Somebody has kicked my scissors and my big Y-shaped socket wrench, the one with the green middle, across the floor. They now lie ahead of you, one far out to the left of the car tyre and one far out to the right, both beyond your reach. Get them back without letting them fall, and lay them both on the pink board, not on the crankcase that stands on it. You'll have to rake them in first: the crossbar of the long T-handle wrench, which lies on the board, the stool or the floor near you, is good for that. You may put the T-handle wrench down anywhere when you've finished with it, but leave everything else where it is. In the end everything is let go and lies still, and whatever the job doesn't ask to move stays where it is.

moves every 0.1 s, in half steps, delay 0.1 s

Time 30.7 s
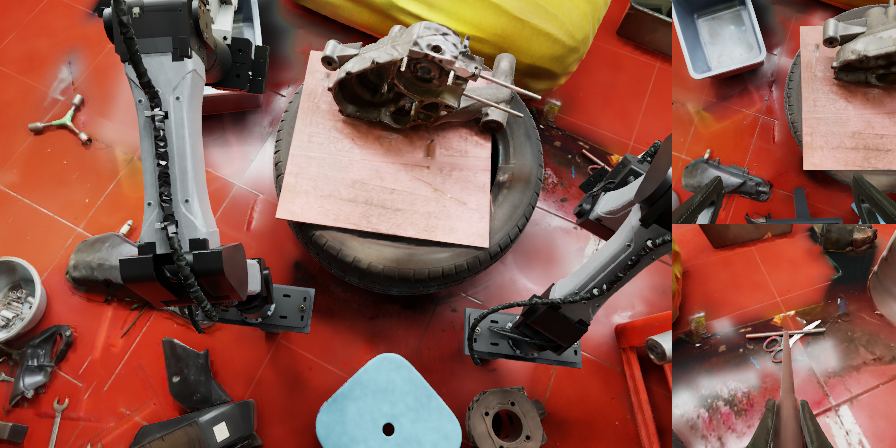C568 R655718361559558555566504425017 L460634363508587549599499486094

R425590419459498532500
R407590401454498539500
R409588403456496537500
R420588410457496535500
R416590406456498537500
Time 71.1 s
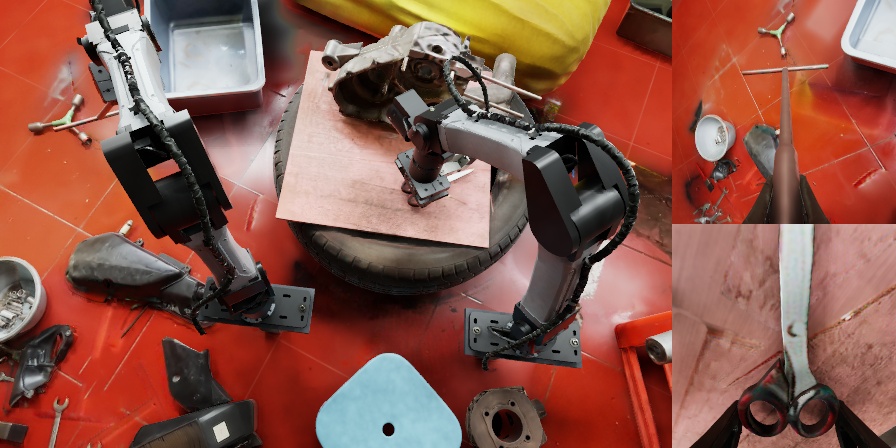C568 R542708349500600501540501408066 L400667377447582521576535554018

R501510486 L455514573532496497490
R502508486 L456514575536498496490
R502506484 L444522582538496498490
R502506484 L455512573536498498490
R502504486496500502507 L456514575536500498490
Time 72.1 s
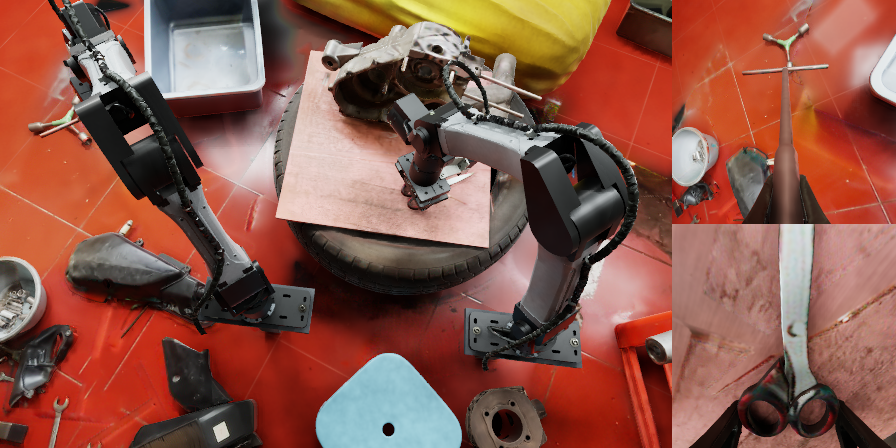C568 R542710348499600499540500408071 L380686388445581522570529565018

R502490498500500500516 L441518585542502502490
R502490502 L452508578540502502490
R502470502 L452510576540504502490
R502452502 L448508576543504504490
R502434502 L436514583545504505490
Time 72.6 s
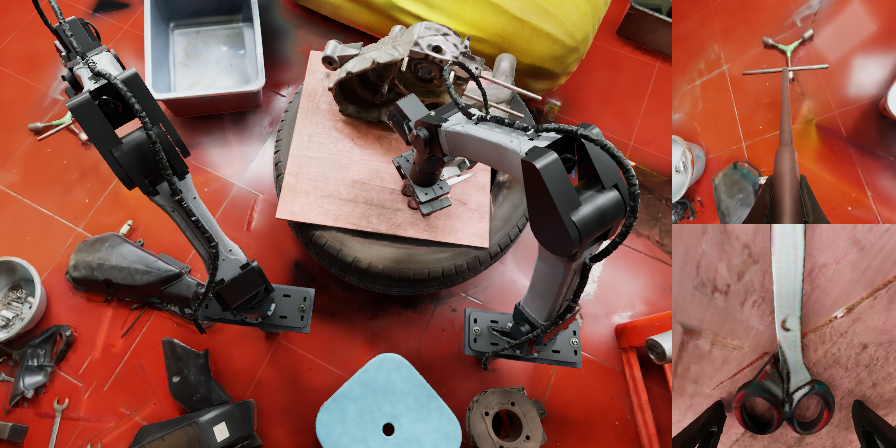C568 R542710347499600497540498408091 L371696392445580525567525570018

R497434510 L448502576543506506490
R504424518506504501500 L448504574543506506490
R516420518504506500500 L444502576545506507490
R524412522504510500500 L432506584547506509490
R522426520504508500500 L446494576545508509490
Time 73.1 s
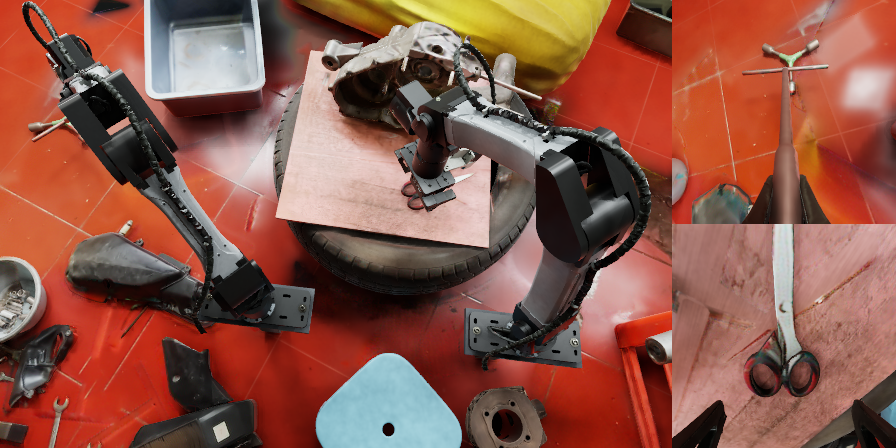C568 R542700348499600497539498408091 L361706396443577529565520573018

R539434524504514500500 L443496570545508511490
R553444527502518498500 L439496571548508513490
R568442537504524500500 L428500578552508515490
R552448533506518499500 L441488573548510513490
R553448529506518499500 L445486568546510515490
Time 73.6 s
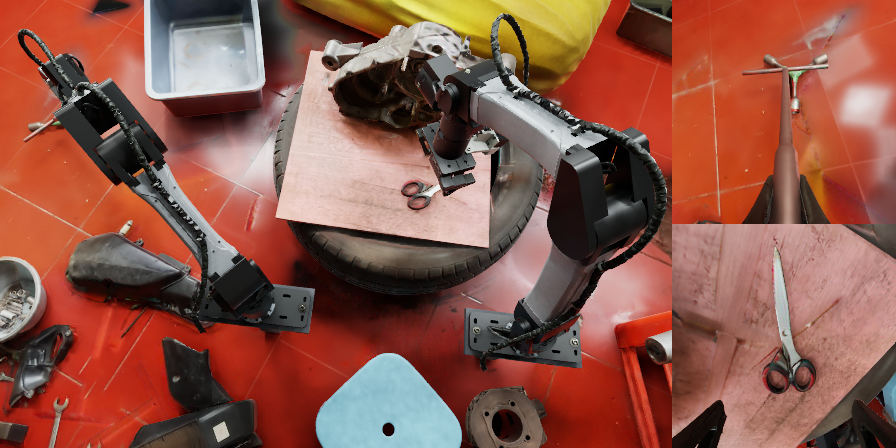C568 R551692353498600496527497404091 L350717399440572534562515577018

R559446528506520499500 L443482570548512519490
R574442534506526499500 L434486577553512523490
R561450530506520499500 L447474572548512519490
R563450523506520499500 L460470563544514517490
R564450517504520498500 L472466557540514514490
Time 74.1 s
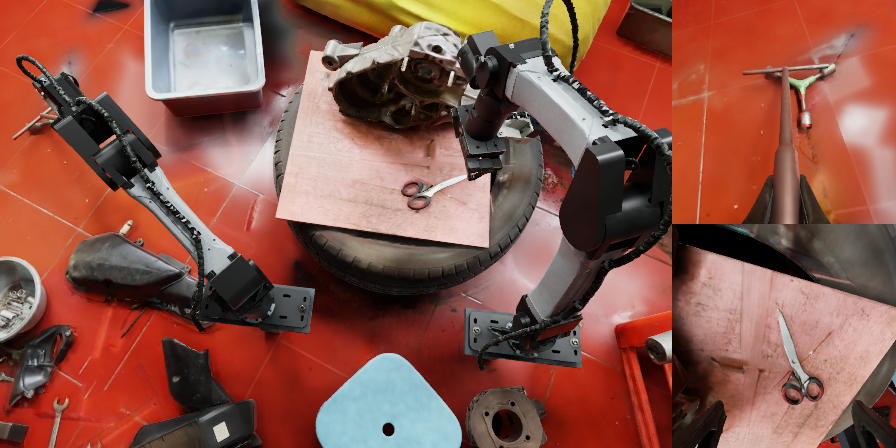C568 R564687358498600497512497401091 L340726402435565540560510580018

R579446520506524497500 L474466559540514516490
R562452518506520497500 L478458561538516514490
R566454511506520497500 L484448558536516514490
R569450507506520497500 L490442557534516513490
R581444509506526497500 L490440555534516513490
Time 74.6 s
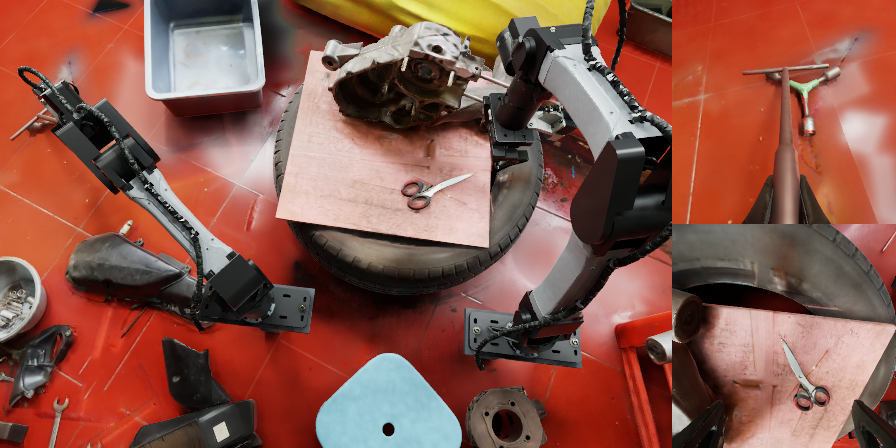C568 R576683360497600497497496400091 L338730403434563542559508580018

R567450509506520497500 L490440555534516513490
R565450503506520497500 L492440555534516513490
R568452495504520496500 L491442551532514513490
R582448493504524496500 L493448545525512511490
R566454495506520495500 L492454535521510512490
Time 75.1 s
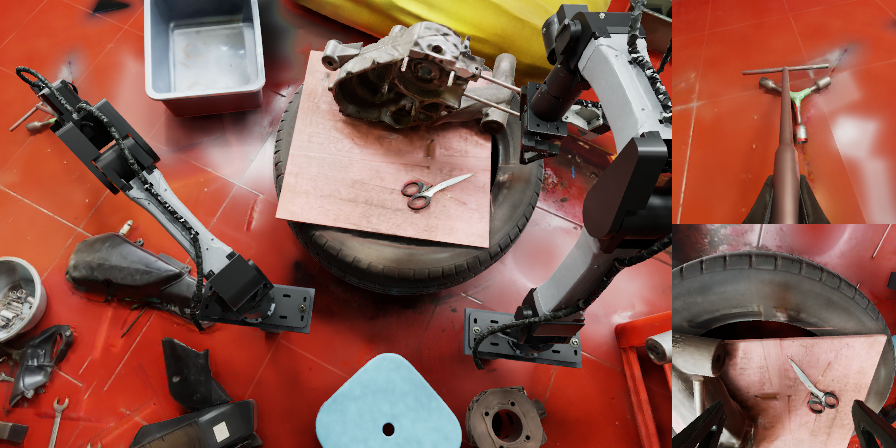C568 R589677361497600497481497402091 L337727406435559548561504579018

R559456492504518496500 L493464527515506510490
R551460489504514496500 L496474517511504507490
R553456490506516495500 L497484508507502505490
R553460490506516495500 L498492504
R543462491506512495500 L500496502
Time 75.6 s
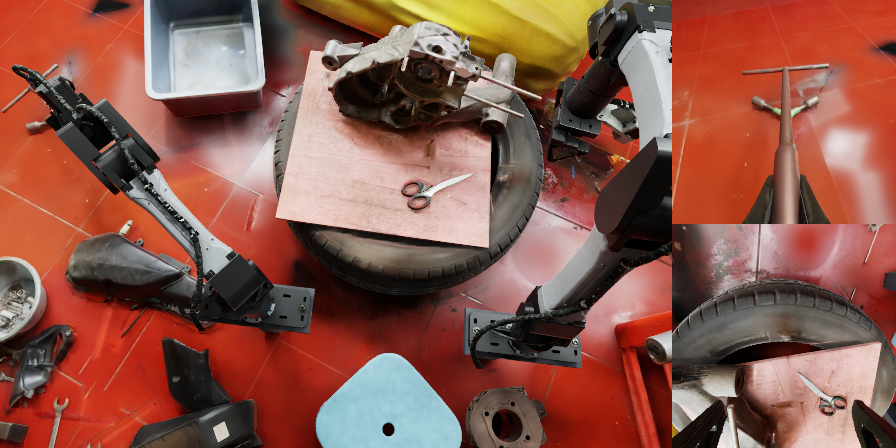C568 R601674359496600498468497405091 L336723409434553554564500577018

R532464495506508495500
R526466495506506495500
R524466495506506495500 L502504498
R524468495506506495500 L502504498
R528468495506506495500 L502504498
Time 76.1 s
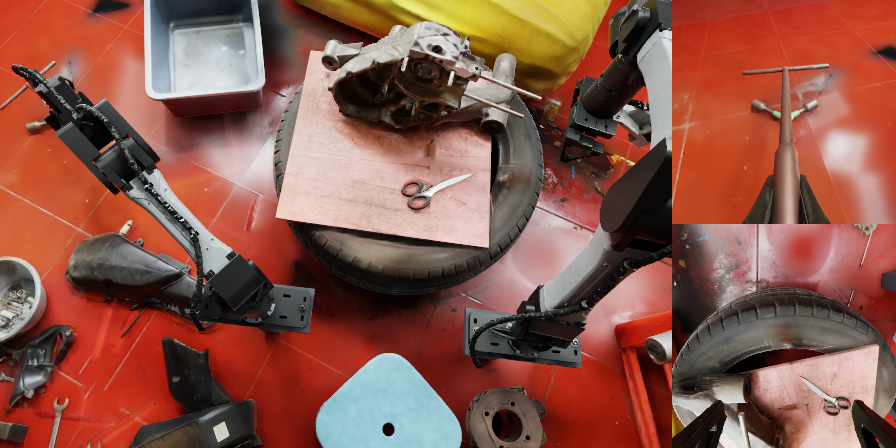C568 R605672358496600498463497407091 L336722410434551555564500577018

R526468495506506495500 L502504498
R522470498506504495500 L502504498
R516472498506502495500 L502504498
R512474499506500495500 L502504500
R510476501504500496500 L502504498
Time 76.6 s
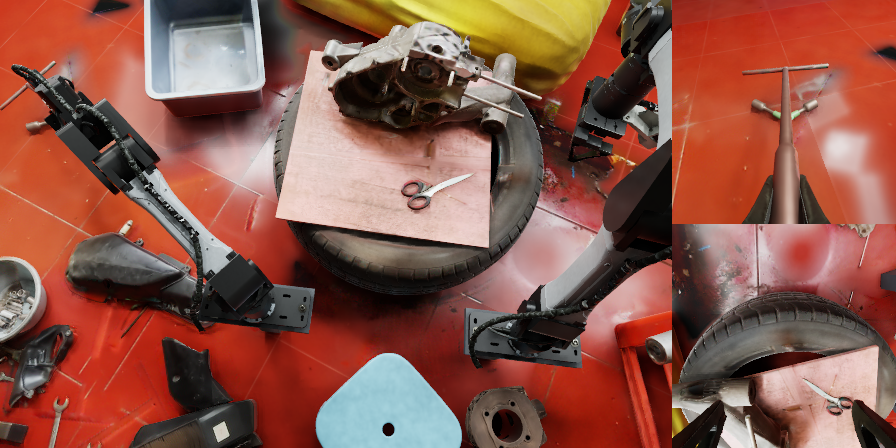C568 R608670357496600498460497409091 L336722410434551555564500577018

R510476501506500495500 L502504498
R510476501506500495500 L502504498
R510478501504500496500 L502504498
R508480501504500496500 L502504498
R506484499 L502504498
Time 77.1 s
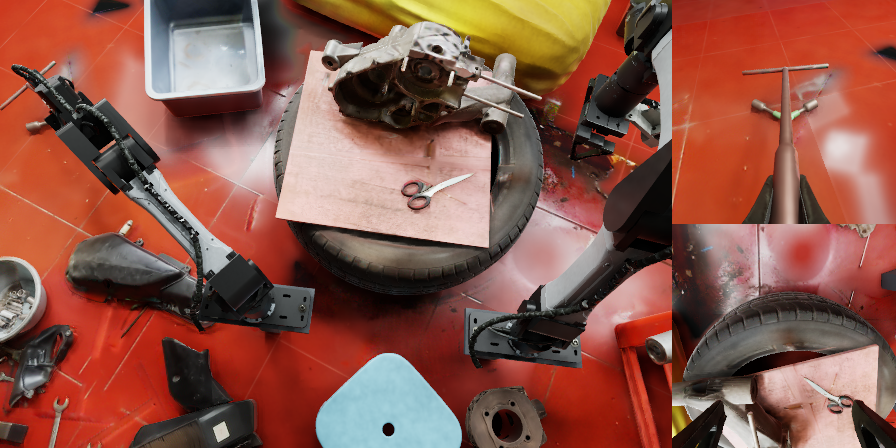C568 R608669358496600499459498409092 L336722410434551555564500577018

R506494495 L502504498
R504496496
R504496500
hold
hold
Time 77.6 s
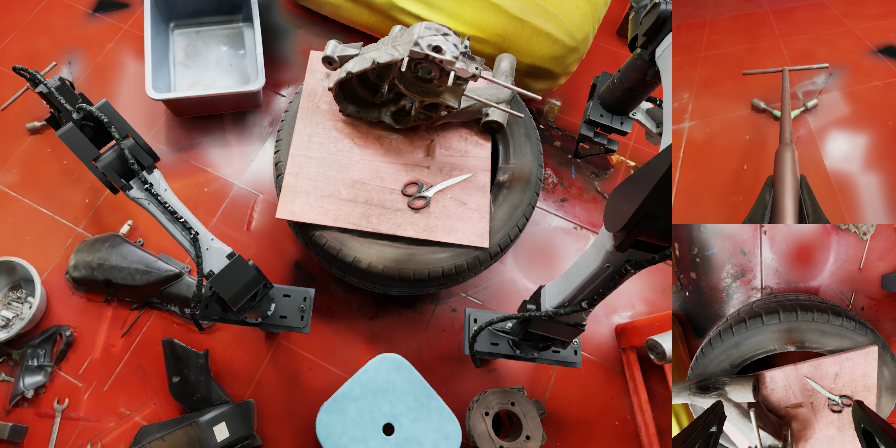C568 R609667357498600500459499409092 L336723410434552555564500577018

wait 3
L496512502498500498490
L492526505
L487554509495500494490
L481578514493500493490
L485566510493500493490
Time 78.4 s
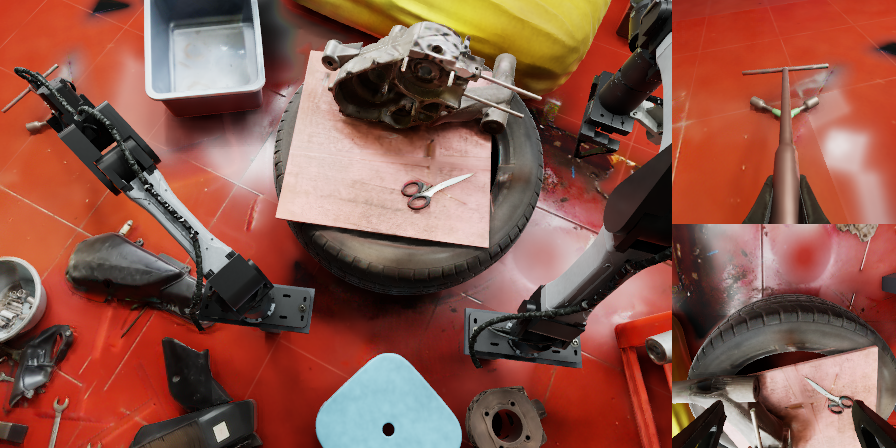C568 R609667358498600500460499409092 L335726411434552554564500577018

L490566503493500493490
L492560501495500494490
L487540505
L488526503
L498512496500500498505
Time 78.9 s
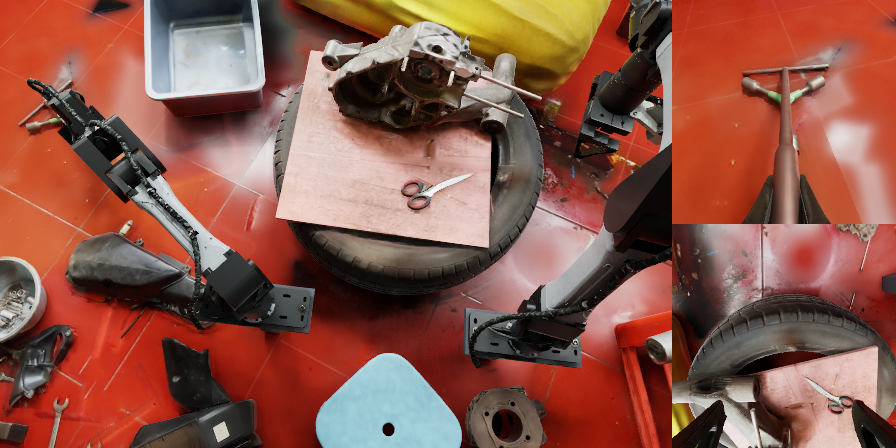C568 R609667358498600500460499409092 L334739412436556553564501577018

L503510490
L516510476497500494500
L528508465495500492500
L542498455491500487500
L547488453490500485500
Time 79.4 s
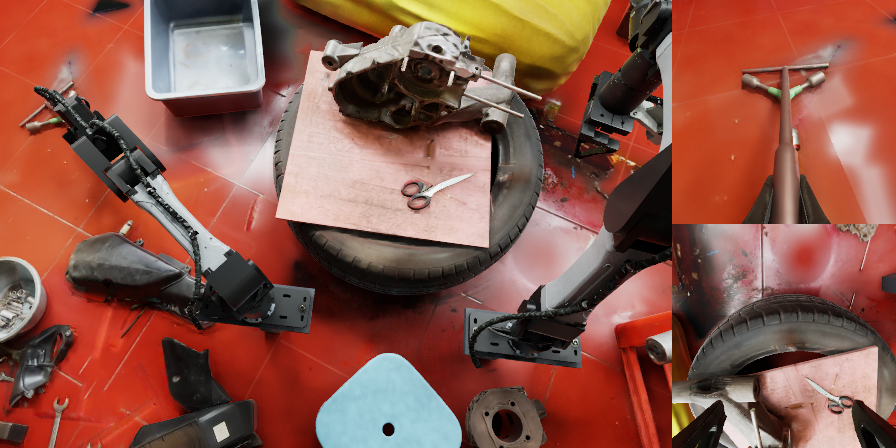C568 R609667358498600500460499409092 L337741409436555553564502576018

L557484446488500483500
L564482441488498483500
L570480438488498481500
L572480438488498481500
L557484454490498485500
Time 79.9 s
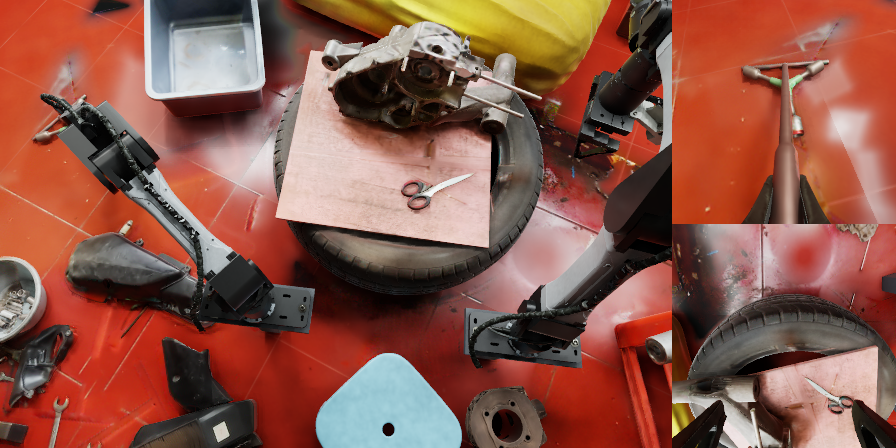C568 R609667358498600500460499409092 L348737398440562550564501576018

L559488453490500485500
L563490451490500485500
L559492453490498485500
L563494451490498485500
L569500448488500485500
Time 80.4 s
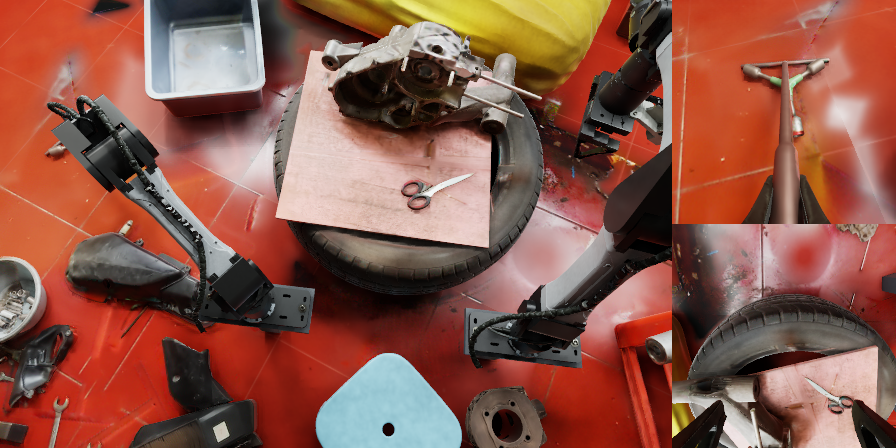C568 R609667358498600500460499409092 L358734389443568547564501577018

L566502455488500485500
L569504452488500483500
L575508448488500483500
L569510450488500483500
L573512446486500481500
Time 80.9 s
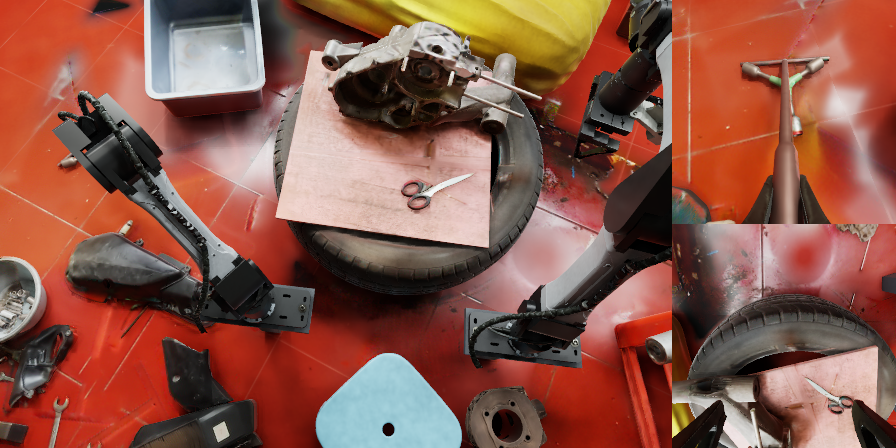C568 R609667358498600500460499409092 L368733380446571545564501577018

L578514443486500481500
L575516446486500481500
L580518441484500480500
L582520437484498480500
L576522440484498480500
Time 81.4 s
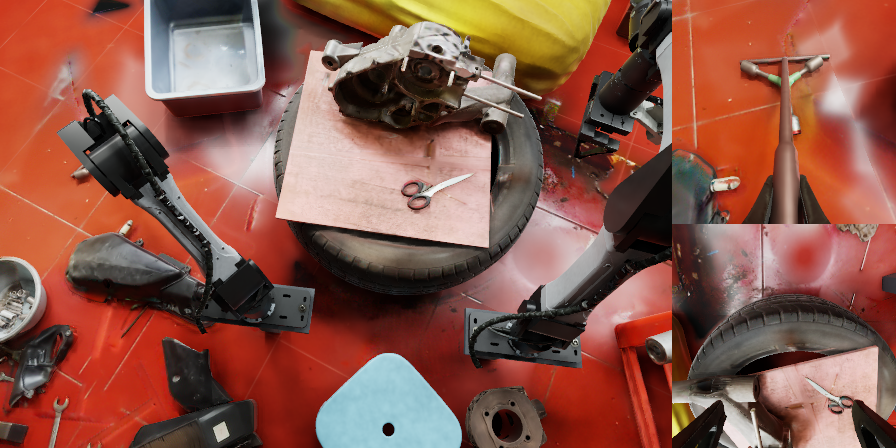C568 R609667358498600500460499409092 L378731372449574543564500577018

L582524437482498480500
L580526437482500478500
L582528435482500478500
L576530438482498478500
L570532442482498478500
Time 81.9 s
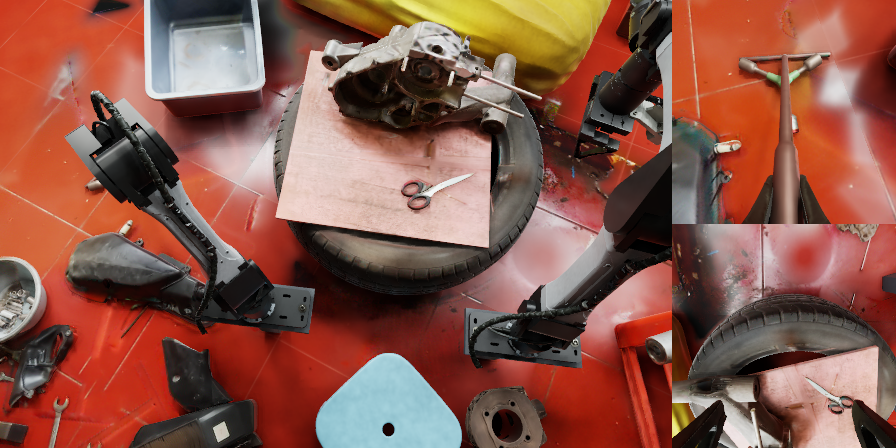C568 R609667358498600500460499409092 L388730365451577541564500576018

L567532445482498478500
L561534447480500480500
L557534450480500480500
L555534452480500480500
L555534452480500480500
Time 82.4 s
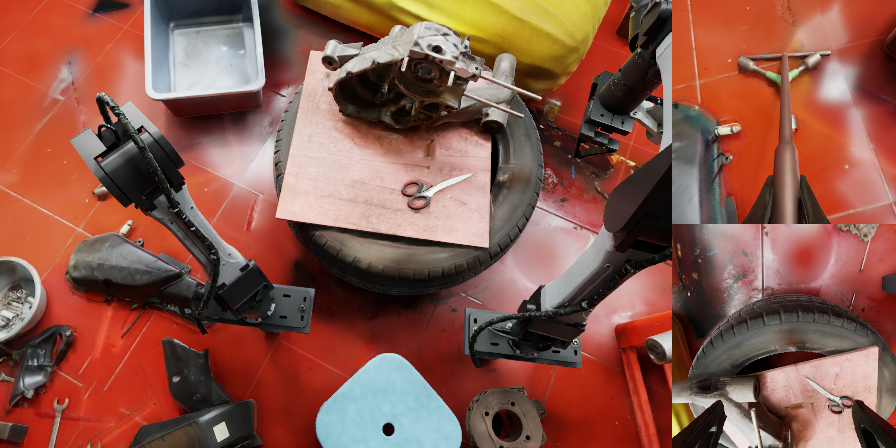C568 R609667358498600500460499409092 L393730361453578540564499576018

L555536452480498480500
L555536452480498480500
L551536452480498480500
L547536455480498480490
L544536457480500480490
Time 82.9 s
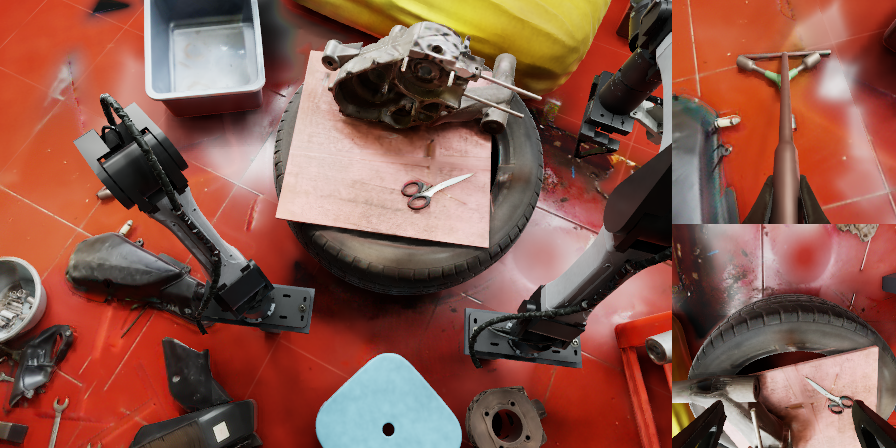C568 R609667358498600500460499409092 L395729360454579540564499577018

L542536459482500480490
L542536459482500480490
L542536457480498480490
L540536460480498482490
L538536462480498482490
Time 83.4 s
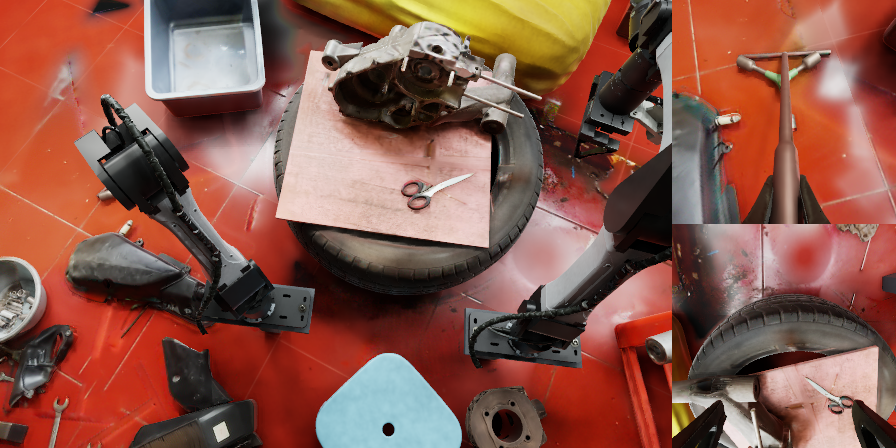C568 R609667358498600500460499409092 L396729359454579540564499577018

L536538462482500482490
L532538462482500482490
L530536465482500484490
L531534467482500484490
L531534467484500484490
L529534467484500484490
L527530469484500486490
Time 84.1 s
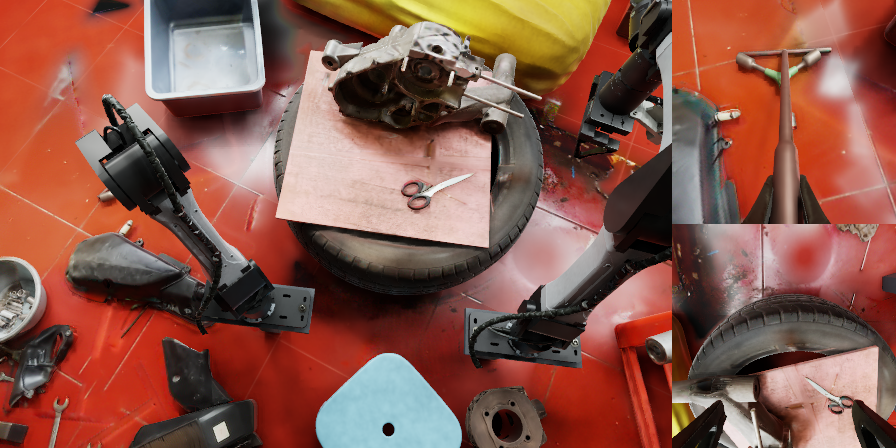C568 R609667358498600500460499409092 L397730358455581538564499577018

L524526475487500487490
L516520482489500491490
L509514487493500495490
L503508492
L500504498
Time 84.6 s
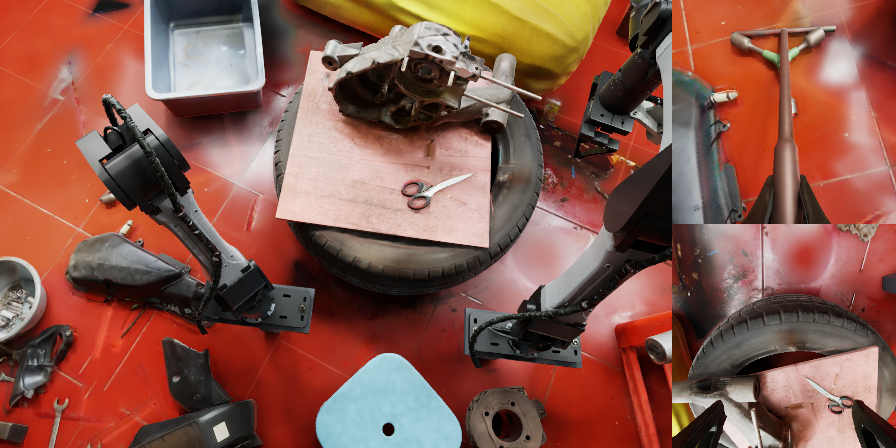C568 R609667358498600500460499409092 L400733355460585534564499577018

hold
L496500504
L494498505
L492496505
L493494507
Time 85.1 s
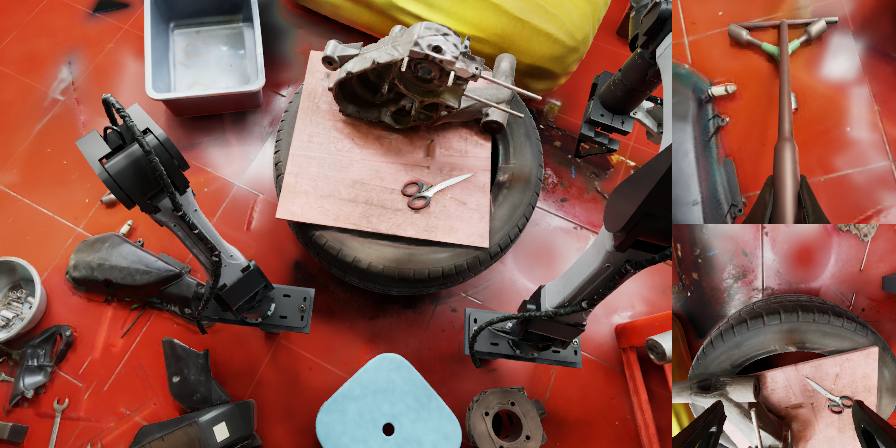C568 R609667358498600500460499409092 L401734354461586532564500577018

L493494509
L493492509
L493494507
L493494507
L493494509
L495494509
L495494507
L494494505
L494494505
L495494507
L495494507
L489492511
L483488514
L472466525
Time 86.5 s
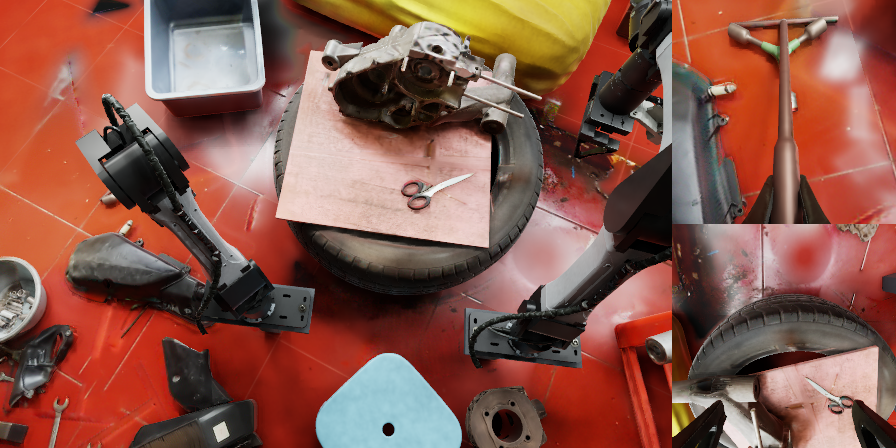C568 R609667358498600500460499409092 L401734354461586532564500577018

L463446534
L450414542502498500490
L439386547504496498490
L414372563503492494490
L422390559510492499490
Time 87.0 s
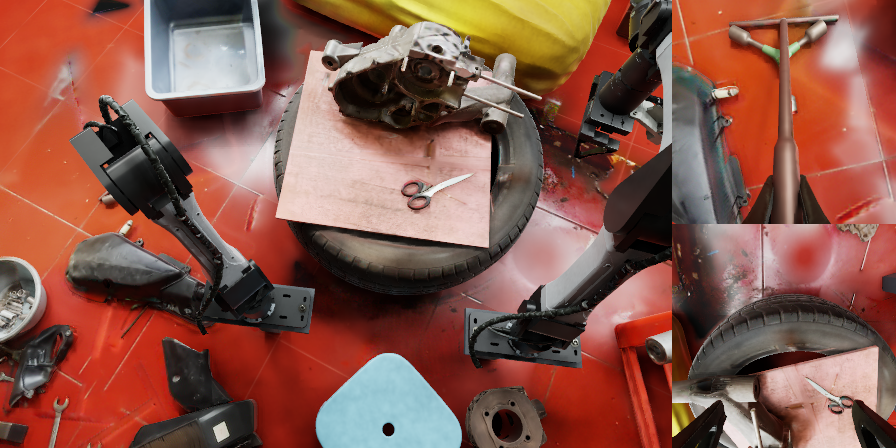C568 R609667358498600500460499409092 L398728357468591526563500578018

L409388568510488497490
L416412563505486493490
L410426566499484490490
L410438566499484492490
L414456561500484496490
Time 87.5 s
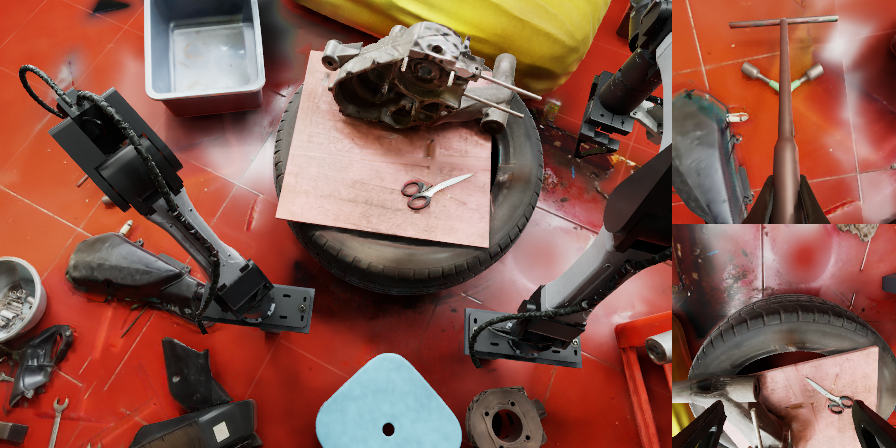C568 R609667358498600500460499409092 L383715368475594521558498581018

L416468559500484500490
L412476562503484506490
L428470546505486510490
L422468546510486519490
L411466552513486525490
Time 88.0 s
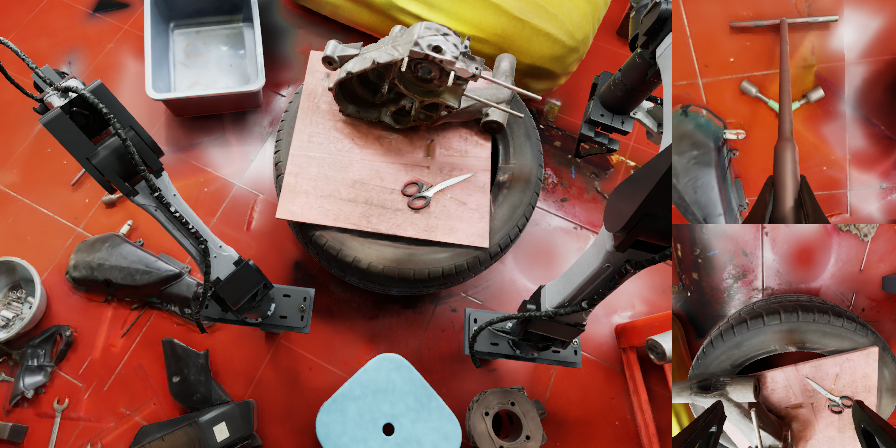C568 R609667358498600500460499409092 L373718377481597514553498585018

L391470568518486532490
L400466561518488532490
L400466559520488534490
L394470562520488538490
L381478571523486542490
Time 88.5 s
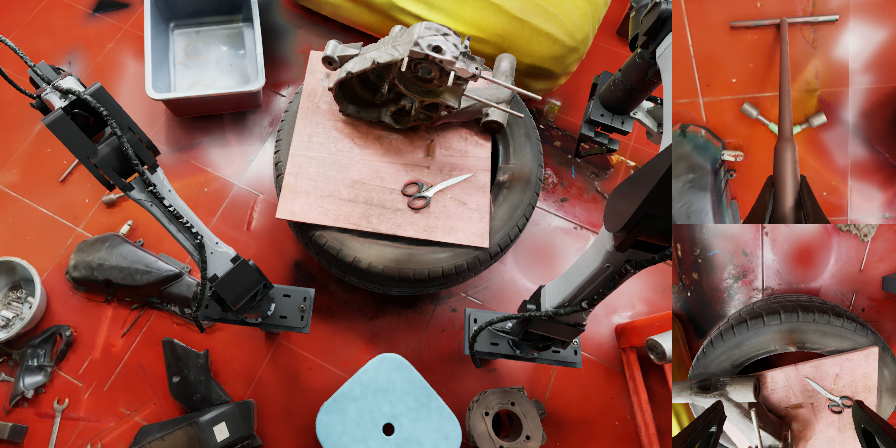C568 R609667358498600500460499409092 L364722383476596514550500587018

L398472559522488538490
L401478557522488540490
L401484557522488540490
L396492563523488542490
L406510558522488540490
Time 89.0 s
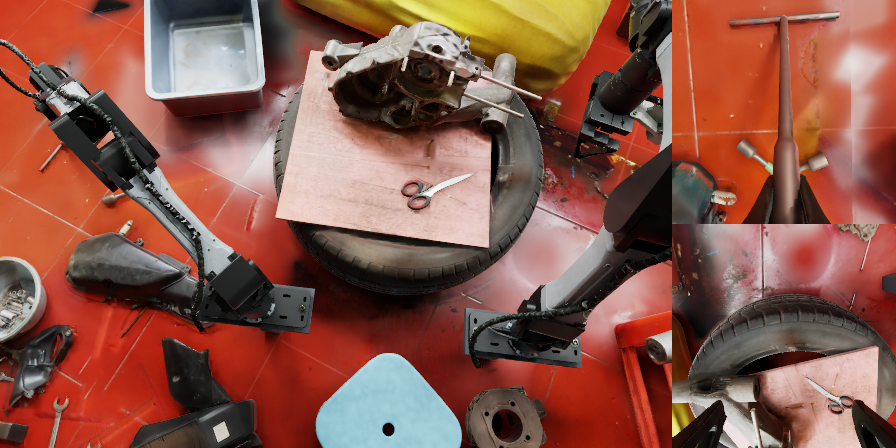C568 R609667358498600500460499409092 L354729391465592518547501588018

L420522547520490534490
L438510537517490528490
L458522525512492523490
L475536513512494517490
L483534508510494515490
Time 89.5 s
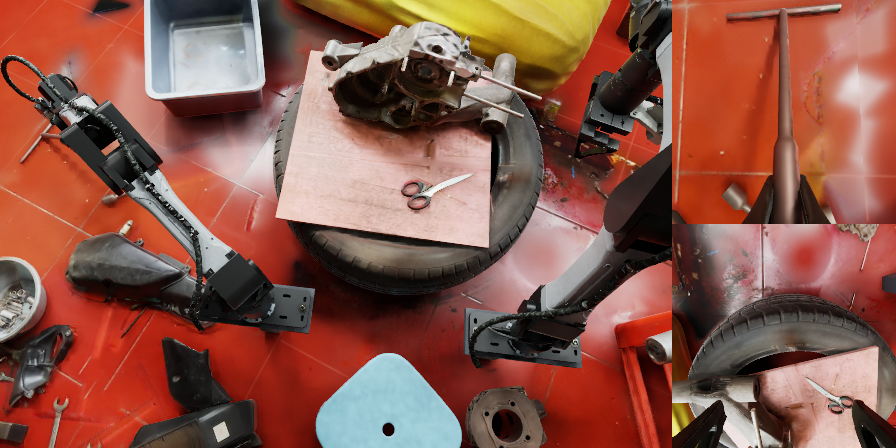C568 R609667358498600500460499409092 L346739396453586522544501590018

L494550501507496511505
L506568495505496508500
L509564491504496504500
L513578489
L513580491
